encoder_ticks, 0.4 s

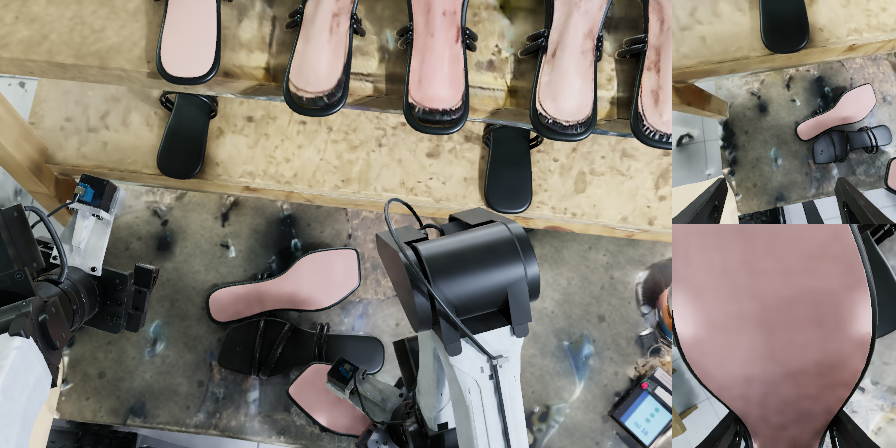R joints 20 140 15 43 -19 -37, 135 -71 86, 2 35 -94, 85 -50 -17, 59. L joints 24 71 26 -17 20 31, 262 236 299, 55 -11 -83, -20 -98 0, 80. Camera 55 -22 1069, 34 3 -94, 9 -100 0
2273,3642,2217,2541,1833,1624,59,2323,2854,2348,1857,2271,2396,80

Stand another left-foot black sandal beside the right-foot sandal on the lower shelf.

2203,3537,2203,2434,1774,1615,19,2275,2852,2341,1858,2296,2299,80
